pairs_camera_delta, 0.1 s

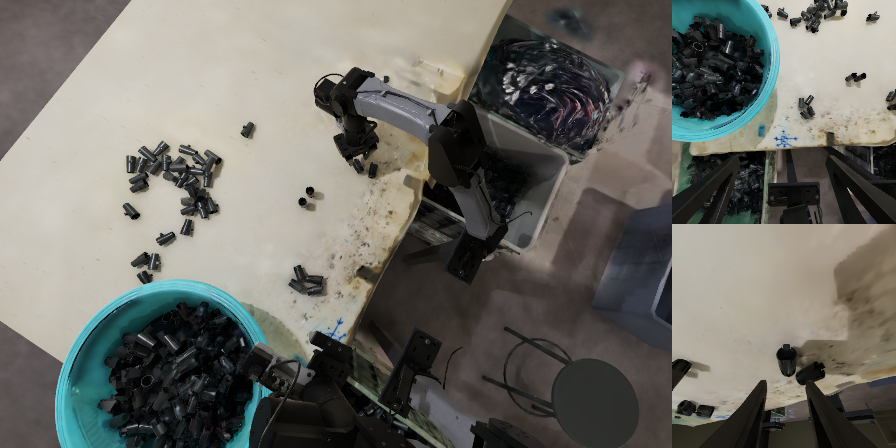R 60 -182 840, 10 39 91, 91 -40 8, 42. L -60 229 499, -39 -8 92, 51 -85 14, 92. Camera 848, 0 -18 -98

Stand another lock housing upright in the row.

R: position x=-4 y=-1 z=+24 rotation rx=+1.5 ry=-1.8 rz=-3.4 grip=-1 | L: position x=+0 y=+0 z=+0
